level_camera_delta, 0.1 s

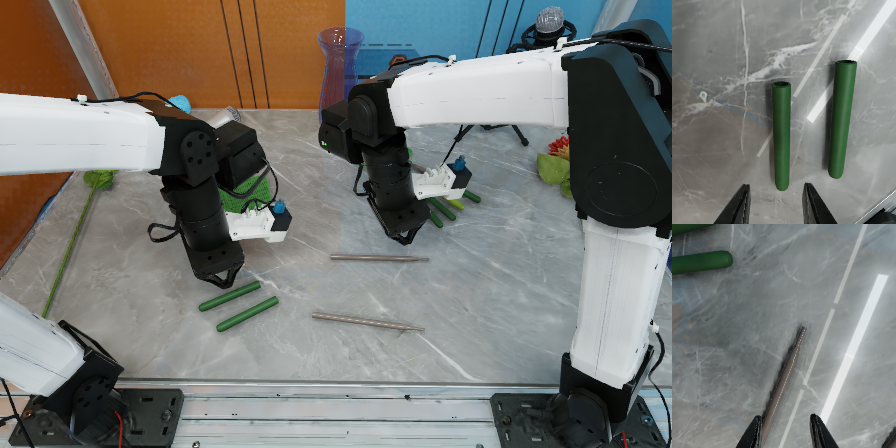R 105 466 417, 25 97 7, 31 -1 -95, 29. L -171 478 344, 0 100 -1, 47 -1 -88, 31. Camera 541, 0 73 68, 100 0 0

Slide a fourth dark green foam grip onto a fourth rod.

R503524503500501500501 L518515509500500500501
